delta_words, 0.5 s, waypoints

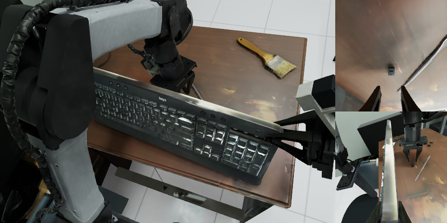R 116 401 159, -87 33 35, 44 23 87, 23. L -52 522 328, 13 98 -12, 69 0 72, 30. Camera 570, -15 87 47, 99 17 0

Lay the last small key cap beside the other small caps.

R right 0 tipaway 0 close 11 L down 33 away 2 tipaway 0 open 1
